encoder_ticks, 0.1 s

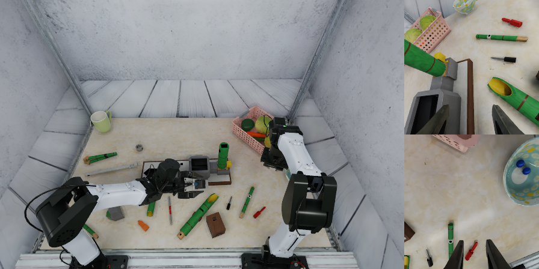R joints -5 97 81 -68 7 19, 326 -358 137, 9 -14 -99, -42 -90 9, 26. L joints -46 97 48 15 20 45, 268 -59 109, 29 -80 -53, -89 -2 -45, 53. Camera -127 -64 881, 65 0 -76, -1 -100 0
1991,3153,2971,1274,2132,2261,26,1525,3153,2590,2215,2276,2565,53

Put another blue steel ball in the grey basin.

1914,3211,3013,1275,2096,2160,25,1525,3153,2590,2215,2276,2565,52
